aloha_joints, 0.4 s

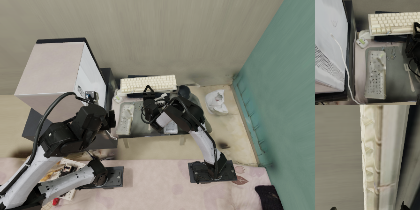R joints 46 131 62 66 44 92, 456 29 118, 100 4 -3, -3 1 -100, 58. L joints -50 43 66 -69 -37 -32, 189 213 314, 82 -3 -57, -3 -100 1, 91. Camera -187 -7 902, 56 -1 -83, -5 -100 -2
[-0.865, 0.744, 1.153, -1.212, -0.651, -0.561, 0.99, 0.804, 2.289, 1.085, 1.159, 0.773, 1.607, 0.63]

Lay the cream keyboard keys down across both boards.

[-0.865, 0.744, 1.153, -1.212, -0.651, -0.561, 1.00, 0.796, 2.325, 1.111, 1.137, 0.760, 1.610, 0.16]
